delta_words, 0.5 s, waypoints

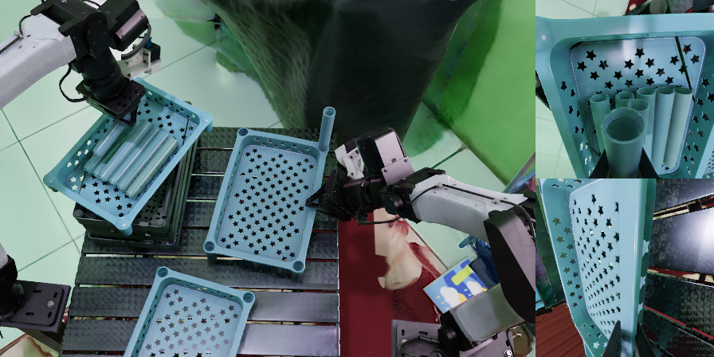R 90 922 440, -70 69 17, 67 72 -15, 11. L -249 815 557, 8 100 0, 83 -7 -56, 19. Camera 988, 0 88 47, 100 0 0

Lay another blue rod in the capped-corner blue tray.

R right 14 down 21 near 16 tipnear 5 tipright 5 close 11 L left 15 down 28 near 11 tipnear 5 ccw 2 tipleft 7 close 19
